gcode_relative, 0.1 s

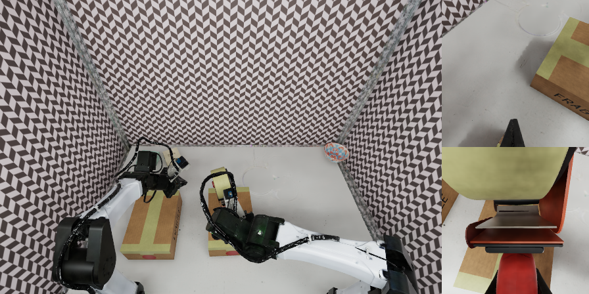R 227 2 198, 68 13 -72, 28 -96 9, 27. L 391 194 154, 44 -60 -67, -82 -58 -1, 0. Camera -91 28 856, 70 3 -72, 2 -100 -1

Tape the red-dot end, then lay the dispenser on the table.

T1 G91 G1 X-7.4 Y-4.2 Z-3.8 A-1.7 B1.4 C4.9 S0.0
T2 G91 G1 X-3.7 Y-0.3 Z-2.3 A0.1 B1.0 C-0.7 S0.6
